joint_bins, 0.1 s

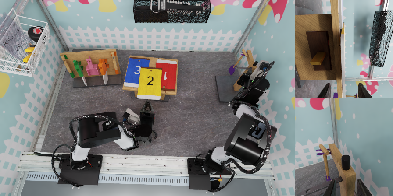R joints -28 84 40 39 -5 1, 405 -503 240, 91 -39 -10, -39 -92 -1, 30. L joints -73 116 38 79 -71 -89, 261 -9 138, 100 -4 0, 0 -1 100, 37. Camera -139 -19 922, 48 2 -87, 4 -100 0

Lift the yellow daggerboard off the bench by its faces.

128 128 128 128 128 128 79 128 128 128 128 128 128 99
